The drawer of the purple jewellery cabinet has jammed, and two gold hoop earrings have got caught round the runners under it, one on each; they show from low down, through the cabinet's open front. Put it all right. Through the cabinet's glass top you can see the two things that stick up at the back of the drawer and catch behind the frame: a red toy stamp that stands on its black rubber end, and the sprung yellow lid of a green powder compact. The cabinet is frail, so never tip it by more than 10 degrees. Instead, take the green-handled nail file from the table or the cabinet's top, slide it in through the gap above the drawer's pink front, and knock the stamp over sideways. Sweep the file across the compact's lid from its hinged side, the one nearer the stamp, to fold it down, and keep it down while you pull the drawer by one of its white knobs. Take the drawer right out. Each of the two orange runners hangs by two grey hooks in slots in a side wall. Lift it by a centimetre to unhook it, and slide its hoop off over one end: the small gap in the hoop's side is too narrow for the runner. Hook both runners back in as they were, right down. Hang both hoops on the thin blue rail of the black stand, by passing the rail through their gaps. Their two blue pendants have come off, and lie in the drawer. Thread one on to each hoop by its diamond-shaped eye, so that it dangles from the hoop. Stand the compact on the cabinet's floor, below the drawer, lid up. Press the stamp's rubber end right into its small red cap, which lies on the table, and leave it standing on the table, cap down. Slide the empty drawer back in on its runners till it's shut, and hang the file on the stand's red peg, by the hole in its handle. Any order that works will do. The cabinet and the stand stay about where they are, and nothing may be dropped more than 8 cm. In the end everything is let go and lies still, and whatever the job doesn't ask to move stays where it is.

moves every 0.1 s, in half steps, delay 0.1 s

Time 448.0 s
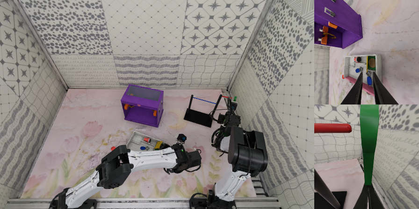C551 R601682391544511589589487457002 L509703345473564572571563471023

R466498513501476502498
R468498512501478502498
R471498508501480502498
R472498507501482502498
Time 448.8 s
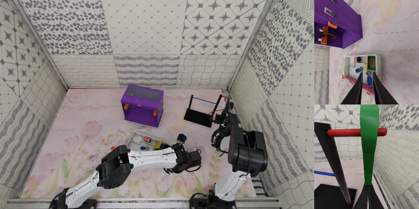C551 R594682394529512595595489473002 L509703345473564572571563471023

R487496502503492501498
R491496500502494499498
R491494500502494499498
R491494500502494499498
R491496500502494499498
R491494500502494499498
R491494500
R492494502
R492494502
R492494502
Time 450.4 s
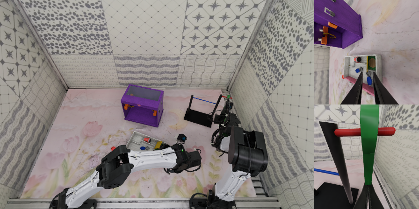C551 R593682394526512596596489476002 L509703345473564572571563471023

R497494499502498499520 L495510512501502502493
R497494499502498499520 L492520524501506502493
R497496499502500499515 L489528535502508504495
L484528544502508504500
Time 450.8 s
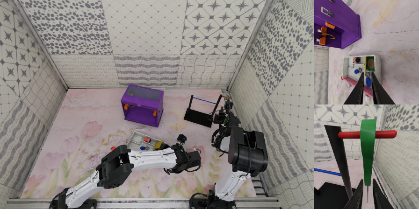C551 R592682394524511596597489477021 L508706346473564572570564469017

R502502495 L493510544504506498500
R500506491 L498502537504506495500
R499506485 L498496528504506495500
R498508479 L500494522504504495500
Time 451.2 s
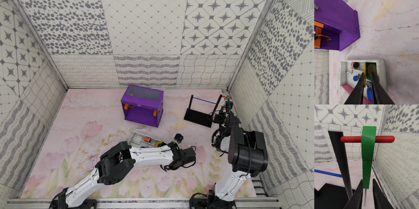C551 R592681394524509597597489477021 L505711352472563572567567468016

R494510462 L504492516501504493500
R492510453 L504492512501502493500
R489510443 L503492505499502494500
R491506442 L504490503499500494500
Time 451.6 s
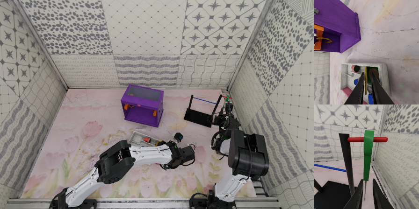C551 R591680390524509597597489477021 L505712354473562574566568468016

R492508444 L503492501499500494500
R494512458 L503490501498500492500
R495516464495502503500 L503490501498500492500
R498518470494502501500 L503490501498500492500
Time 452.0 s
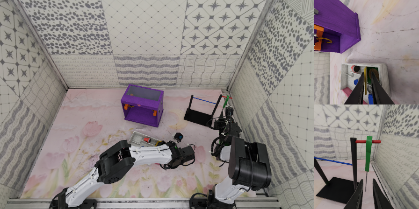C551 R589678383523508597597489478021 L505712354473562574566568468016

R499518467492504502500 L503490501498500492500
R500518469494504501500 L503490501498500492500
R501520470492504502500 L503492501499500494500
R501526470490504503500 L503492501
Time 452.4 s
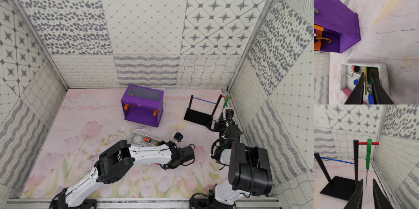C551 R588677380523506597597489478021 L505712354474562574567567467016

R501526470490504503500 L503490501
R502528477490504503500 L502492499
R504532482488504504500 L502490499
R504534487488504504500 L502490499
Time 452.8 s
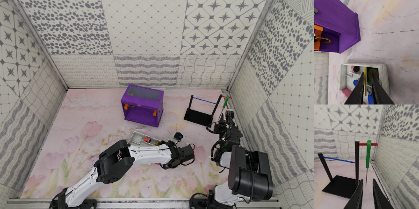C551 R587676378523505597597489478021 L505712354474563574567566467016

R505534488488504504500 L502492499
R504534487488504504500 L502490499
R505534488488504504500 L502490499
R505534488488504504500 L502490499
R505532488488504504500 L502490499
R505534488488504504500 L502492499
R505534488488504504500 L500492500
R505534488488504504500 L500492500
R505534488488504504500 L498492501
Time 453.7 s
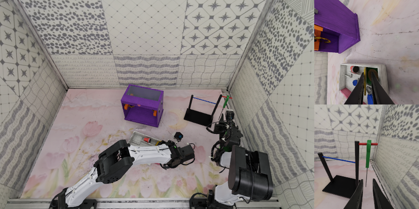C551 R587676377523505597597489478021 L506711354475563573568565467016

R505534488488504504500 L498492501
R504530489488504504500 L498492501
R504522494492504502500 L498492501
R503514496494504501500 L498492501
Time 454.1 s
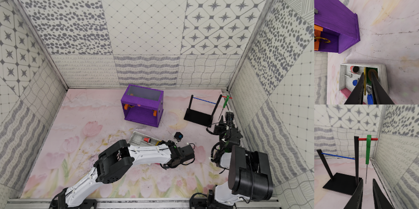C551 R587679376523509597597489478021 L506711354475563573568565467016

R503506496 L498492501
R503506496 L498492501
R504504498 L498492501
L498492501
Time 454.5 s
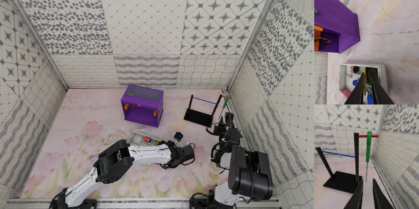C551 R587680376523511597597489478021 L506711354475563573568565467016

L498494501
R504500498 L498494501
hold
R504500498
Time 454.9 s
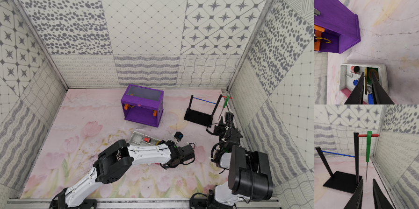C551 R587680376523511597597489478021 L506711354475563574569565467016

hold
hold
hold
hold
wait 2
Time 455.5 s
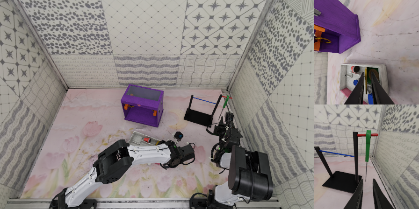C551 R588680376524511596597489477021 L506710354475563574569565467016

hold
hold
hold
hold
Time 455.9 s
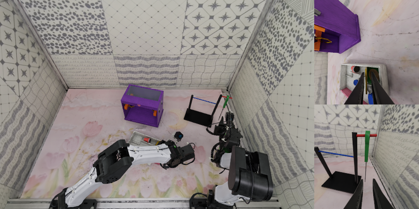C551 R588680376525511596597489477021 L506710354475563573569565467016

L500500500500500500484
L500500500500500500484
L498502501500500500495
L500506500
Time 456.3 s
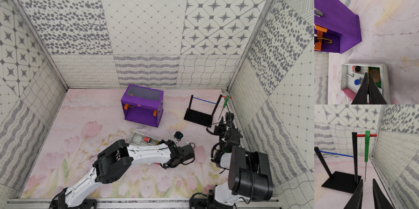C551 R588680376525511596597489477021 L506710354475563574568565467003

L500506500
L500506500
L500506500
L500506500
L500504500
L500506500
L500504500
L500504500
L500504500
L500506500
L500506500
L500504500
L500504500
L500504500
L500504500
L500482500
L499460498
L500438500
L499420503501502497498
L488420513504516498498
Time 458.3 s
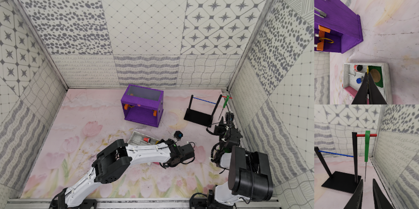C551 R588680376525511596597489477021 L505706354474563573568566467002

L477430521506528499498
L466454531508540503498
L474472542509548500498
L488482547510554497498
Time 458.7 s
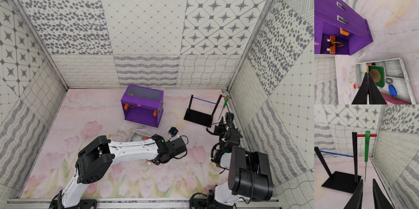C551 R588680376525511596597489477021 L496697356481562576561568459002

L499482547512558494498
L509476549514560493498
L512468550515562490498
L512464550517562489498
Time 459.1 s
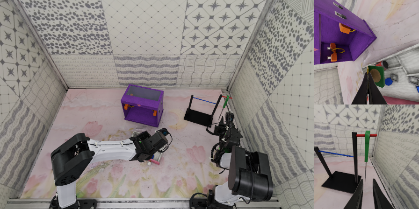C551 R588680376525511596597489477021 L486698361496562579546571447002

L511462548517564489498
L512460546517566489498
L513460543517566489498
L526462529517552489498
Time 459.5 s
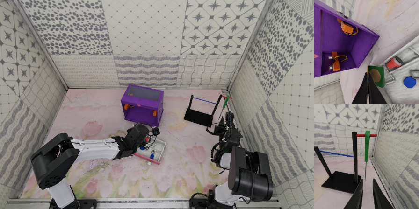C551 R588680376525511596597489477021 L478698368515561578531572438002

L529462526517550489498
L527464522515548490498
L520468521512548489498
L517468520512536489498
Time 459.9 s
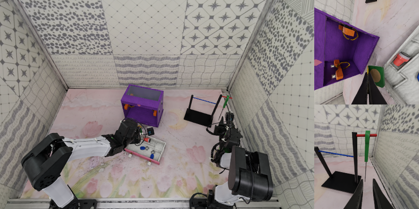C551 R588680376525511596597489477021 L476697372530559575518573435002

L525468514512534489498
L529470508512532489498
L524470508512530489498
L516470514512526489498
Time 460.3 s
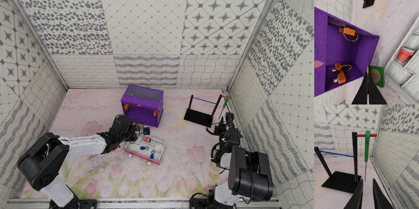C551 R588680376525511596597489477021 L474696374538559571510574434002

L516468514512526489498
L516468514512526489498
L521470510510522488498
L526470507510518488498
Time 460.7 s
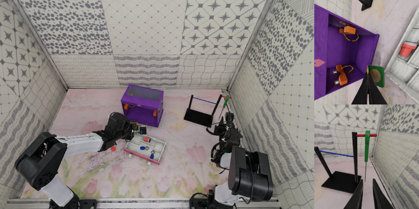C551 R588680376525511596597489477021 L471696375543558569505575434002

L529472503510514488498
L529472503510512488498
L525472505510510488498
L525472505510508488498
